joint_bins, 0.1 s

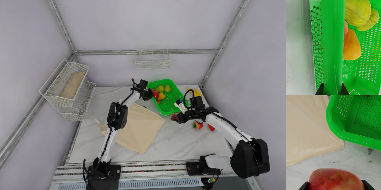R joints 10 75 53 -40 -27 -16, 292 -176 146, 34 52 -78, 58 -77 -26, 61. L joints -26 141 124 -32 22 -56, 533 -31 96, 37 -60 -71, 20 -69 69, 18. Camera -123 75 860, 66 -2 -75, -3 -100 0

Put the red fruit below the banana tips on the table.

128 123 107 154 127 127 154 128 128 128 128 128 128 37
